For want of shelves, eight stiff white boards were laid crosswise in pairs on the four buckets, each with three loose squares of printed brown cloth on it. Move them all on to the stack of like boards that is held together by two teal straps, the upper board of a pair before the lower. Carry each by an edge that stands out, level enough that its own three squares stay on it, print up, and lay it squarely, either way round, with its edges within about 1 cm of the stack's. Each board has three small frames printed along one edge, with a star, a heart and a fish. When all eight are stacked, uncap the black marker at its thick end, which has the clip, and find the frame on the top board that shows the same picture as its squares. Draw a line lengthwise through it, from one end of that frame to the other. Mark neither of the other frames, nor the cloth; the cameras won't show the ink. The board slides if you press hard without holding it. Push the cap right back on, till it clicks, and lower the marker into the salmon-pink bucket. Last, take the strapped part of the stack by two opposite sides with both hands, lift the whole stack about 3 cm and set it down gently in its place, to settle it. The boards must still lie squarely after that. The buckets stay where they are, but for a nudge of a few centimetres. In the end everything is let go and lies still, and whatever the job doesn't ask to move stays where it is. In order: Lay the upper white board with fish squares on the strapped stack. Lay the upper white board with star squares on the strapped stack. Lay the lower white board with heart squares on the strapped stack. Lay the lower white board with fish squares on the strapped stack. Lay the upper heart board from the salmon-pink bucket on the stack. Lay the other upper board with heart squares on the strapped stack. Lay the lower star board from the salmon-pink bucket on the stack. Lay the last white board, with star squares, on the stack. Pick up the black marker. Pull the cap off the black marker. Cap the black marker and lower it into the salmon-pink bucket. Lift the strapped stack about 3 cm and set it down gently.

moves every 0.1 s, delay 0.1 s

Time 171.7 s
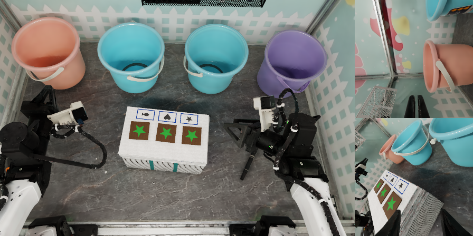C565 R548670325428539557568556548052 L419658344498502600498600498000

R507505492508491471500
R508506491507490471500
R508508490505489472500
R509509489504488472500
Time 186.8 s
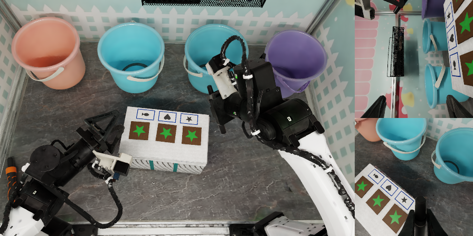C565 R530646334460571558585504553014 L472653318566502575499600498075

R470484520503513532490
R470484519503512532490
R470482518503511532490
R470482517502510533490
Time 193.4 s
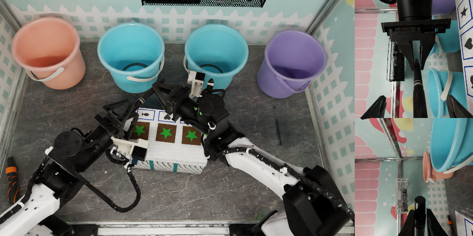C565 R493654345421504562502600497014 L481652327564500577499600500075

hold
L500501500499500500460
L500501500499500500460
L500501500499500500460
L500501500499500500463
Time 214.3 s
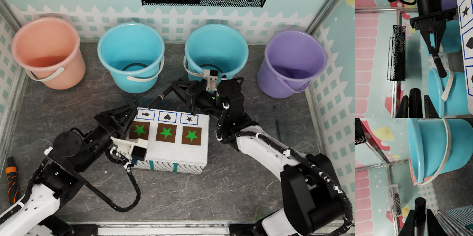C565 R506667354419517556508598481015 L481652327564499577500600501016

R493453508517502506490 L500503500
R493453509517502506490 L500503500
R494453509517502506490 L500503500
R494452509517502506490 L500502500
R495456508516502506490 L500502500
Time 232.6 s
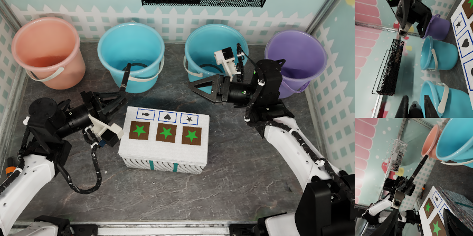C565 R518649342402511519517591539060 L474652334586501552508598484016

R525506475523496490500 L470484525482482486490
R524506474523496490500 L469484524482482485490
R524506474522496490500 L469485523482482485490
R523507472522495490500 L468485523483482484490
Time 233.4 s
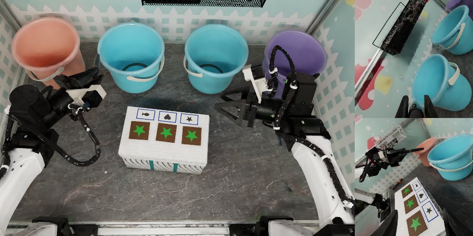C565 R537649331406520529535550579060 L455645350560504580544582463016

R517520470519493491500 L465489523486481480490
R513531473516493493500 L468492521488482481490
R509540475513493495500 L470492518489484482490
R507539478511494497500 L474492515491486484490
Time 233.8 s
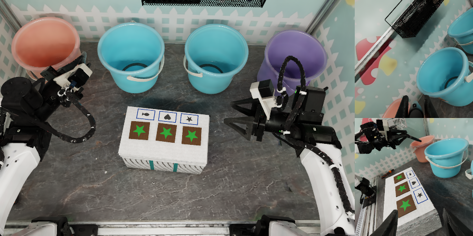C565 R543657326408525531538529588060 L446643357546505589563568463016

R506538482510495498500 L474490513493487485490
R504536485510495499500 L475490513494487485490
R503536487510495499500 L475491513494487485490
R501523492508495501500 L481492509496490489490
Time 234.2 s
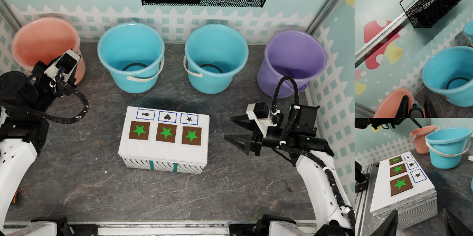C565 R546671321409528531537518591060 L439641361535507594576556468016

R501525494506496501500 L481492509497490489490
R502529494505496502500 L479491509497490488490
R502539491504497502500 L476489511497488487490
R501528493503497503500 L481490508498491489490
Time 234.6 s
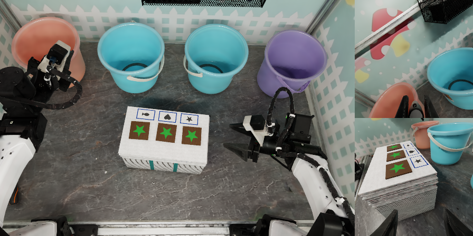C565 R548682319410529532536510593060 L433641363526508596584547473016

R501526494505497503500 L480489508498490488490
R502527496506497502500 L478490509498489487490
R502532494504497502500 L476489510498488487490
R500529493503497503500 L472488511498485484490
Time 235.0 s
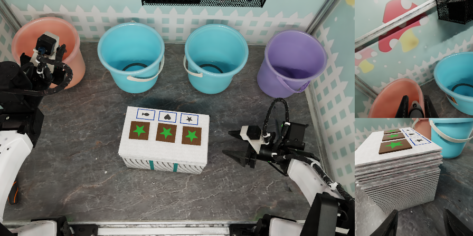C565 R549693318410530532535505593060 L428639366517509598591538481016

R500522495504497503500 L468487512498483482490
R499511496503498503500 L464486513499481479490
R498503496501498504500 L461486513500480478490
R497498496500498505500 L462491512500481479490
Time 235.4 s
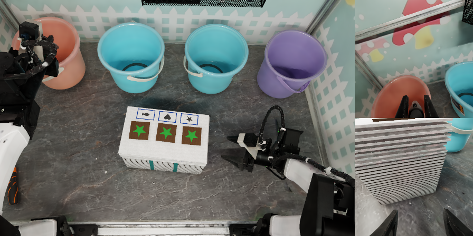C565 R550701317411530533534500594060 L419636370503509600597523495016

R497498495498498505500 L464494511500482480490
R497498494496499506500 L471506513499486484490
R497499494495499506500 L478515514498489487490
R497499494495499506500 L486514511498493491490
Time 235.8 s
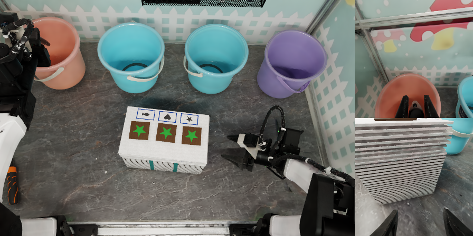C565 R550700317410529533534497594060 L410637374488512599599506511016

R498500495496499504500 L490512510498495494490
R498500496496500503500 L492506509498497496490
R499500497497500502500 L493504509499498498490
L494504509498499498490
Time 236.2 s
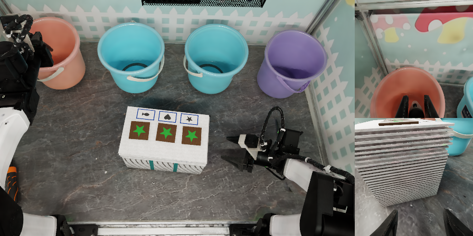C565 R549700316409527531533501594060 L408644377485518597599501515016

L494505507
L495501506499499498490
L496500505
L496499506499499499490
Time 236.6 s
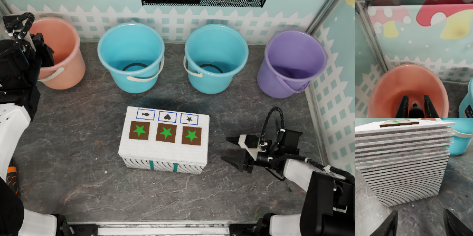C565 R549700316409526531533502594060 L407648379485522596599501515016

L496500507
L495500507499499499490
L496499504
L496497502
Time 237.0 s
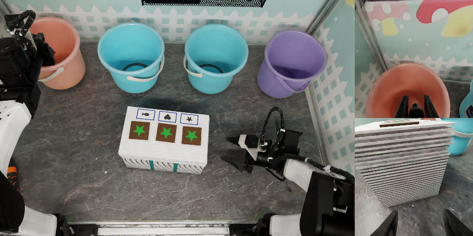C565 R549700316409526531533502594060 L407650381485524596599501515016

L496495501
L496493502
L496493502
L496493502
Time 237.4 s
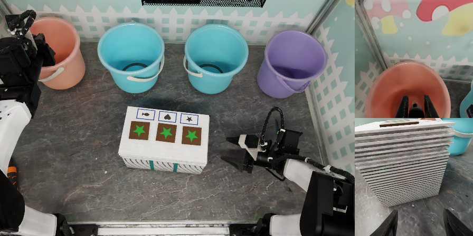C565 R549700316409526531533502594060 L407650381485525596599501515016

L497495501
L499497501
hold
hold
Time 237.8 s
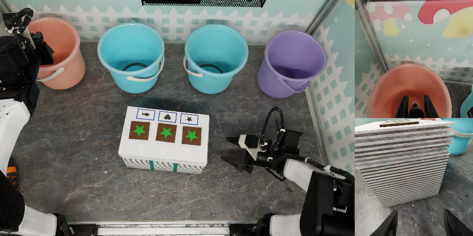C565 R549700316409526531533502594060 L406649381484524596599500516016

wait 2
L498506505497500499490
L496512510494500499490
L493523518488500498490
L490535522483500497490
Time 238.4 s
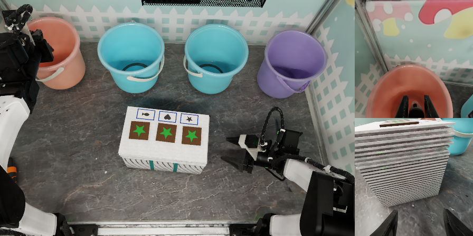C565 R549700316409526531533502594060 L405649384484526595599500517016

L492533516484501497490
L494538514482501497490
L497541515480502497490
L499532514484502497490
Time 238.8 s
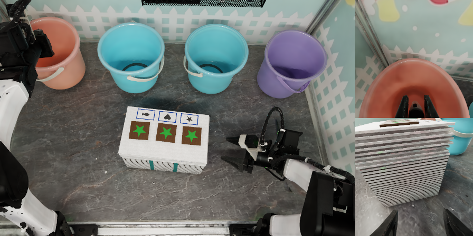C565 R549700316409526531533502594060 L401657391483539590598500518016

L499539513482502497490
L499545512480502496490
L499536511484502497490
L500541509483502497490
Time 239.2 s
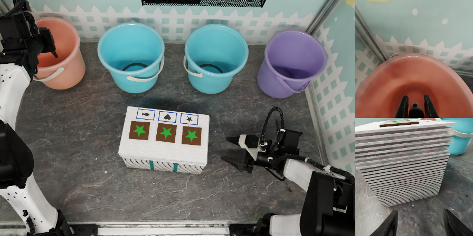C565 R549700316409526531533502594060 L400664398484550585598500518016

L501542505483502497490
L501537507485502497490
L501536504487502498490
L502533500488502498490
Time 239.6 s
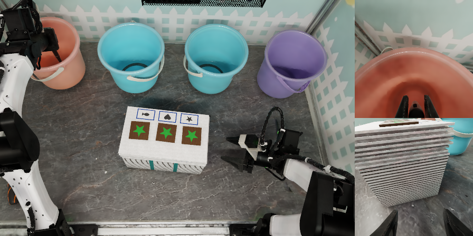C565 R549700316409527531533502594060 L399674403486561578598500518016

L502528499490501498490
L502521499493501499490
L502518499494502499490
L502517498495502499490
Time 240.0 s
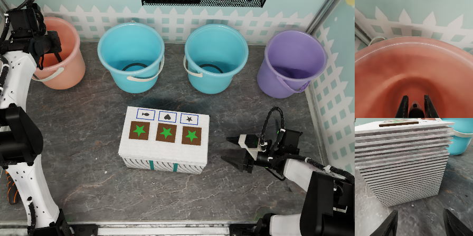C565 R549700316409527531533502594060 L399681405487567573598500518016

L502517499495501499490
L502517499495501499490
L502517499495502499490
L501517499496502499490
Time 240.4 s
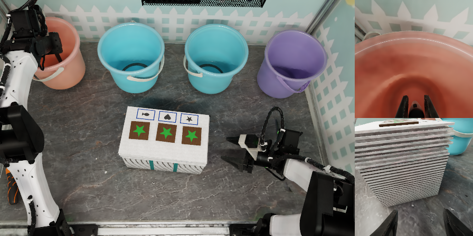C565 R549700316409527531533502594060 L399684405487569571598500518016

L501514498496502499490
L502511498497501499490
L502509498497501499490
L502508498497501500490
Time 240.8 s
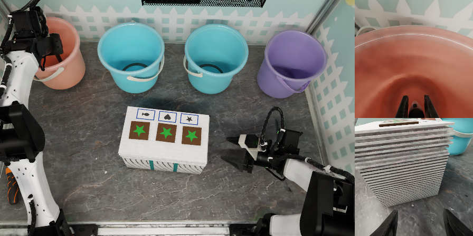C565 R549700316409527531533502594060 L399686406487570571598500518016

L502508498497502500490
L502509497497502500490
L502508497497501500490
L502506498
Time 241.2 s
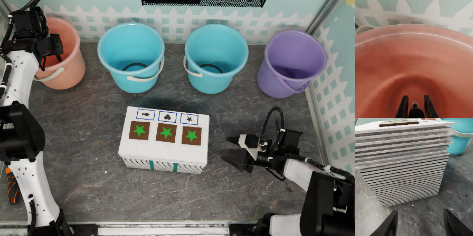C565 R549700316409527531533502594060 L399686406487570570598500518016

L502505498
L502503499
hold
hold
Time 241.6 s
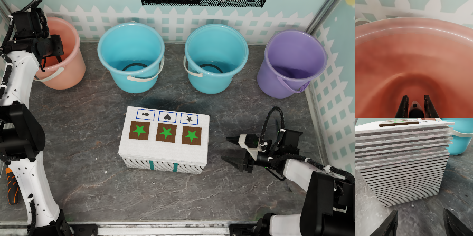C565 R549700316409527531533502594060 L399687405488571569598500517016

hold
L501501499500501500519
L500501499500500500519
L500501499500500499516
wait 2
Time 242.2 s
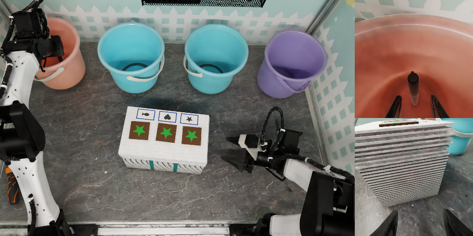C565 R549700316409527531533502594060 L399688405488572569599500517034

hold
hold
L500497501
L499497501
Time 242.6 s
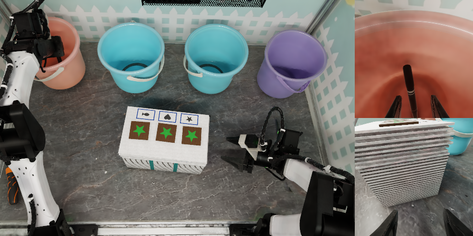C565 R549700316409527531533502594060 L399689405489572569599500516034

L499497501
L499497501
L499497501
L499497501
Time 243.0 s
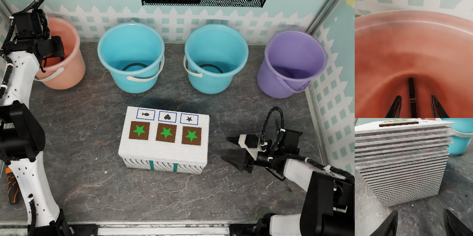C565 R549700316409527531533502594060 L399689405489572569599500516034

L499497501
L499498501
L499498501
L499498501
L499498500
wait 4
R495505501500497500520 L500493499501500501466
R490509501501495500520 L500486498502500501466
R480515501501490500512 L501472494505500501486
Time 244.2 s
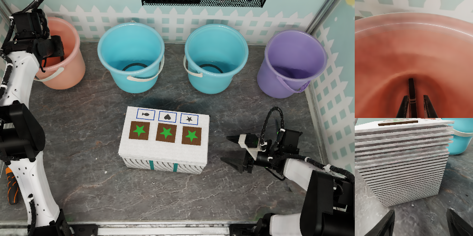C565 R549700316409527531533503594069 L399688405489572569599500517014

R472516501503487499500 L502458490509500502500
R478510503504490499500 L502459491508500502500
R482503505505491499500 L502450488513500503500
R483499506504492500500 L503449485515500503500
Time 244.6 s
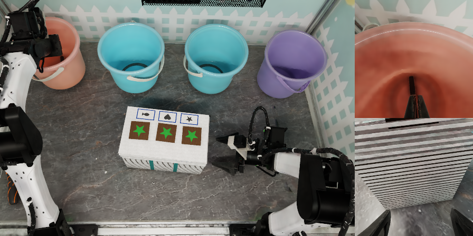C565 R542706315406527519521505598080 L399682403488568572599500517000

R483499504503492500500 L503462484512500502500
R485501500502493500500 L503456484516500503500
R489500499501495500500 L504453482519500504500
R492499500501496500500 L504462482516500503500
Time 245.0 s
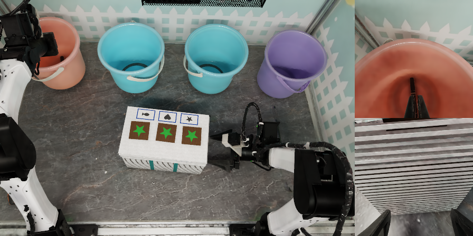C565 R538706317405527513514503599080 L400673397487560579599500517000

R494499500 L506455482520500504500
R496500499 L507451482522500504500
R497501497 L507460482519500503500
R497501497 L509455482520500504500
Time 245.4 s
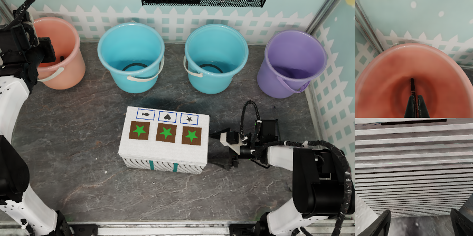C565 R537706317404527512513502599080 L402665389486548586599500516000

R497501497 L512453480521501504500
R498501498 L511462481517501503500
R499501499 L517465477515503503500
L521469472513505502500
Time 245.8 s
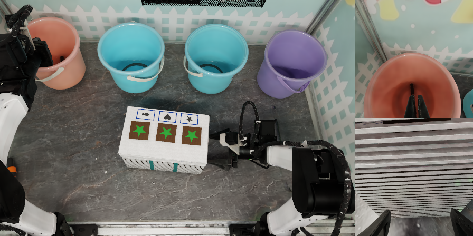C565 R536706317404527511512502599080 L404655382485534593599500516000

L522478471509506502500
L526485470507510501500
L529494471506514501500
L529503474504514501500
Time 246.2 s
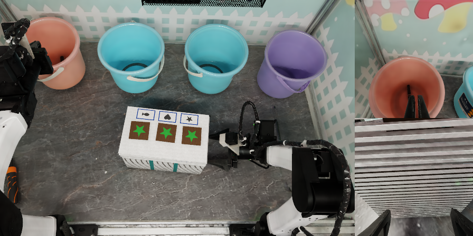C565 R536706317404527511512502599080 L409650373490526596599499511000

L531511477503517502500
L532515479504520502500
L530516482505520502500
L531517481505521502500
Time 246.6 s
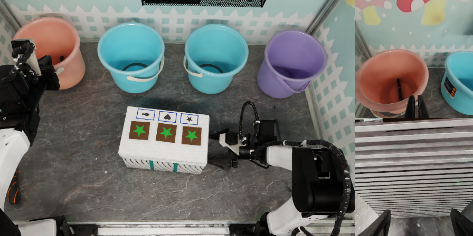C565 R536706317404527511512502599080 L417657365505526596600497496000

L530515480507522502500
L528511480507520502500
L529512478508521502500
L530512477508522502500
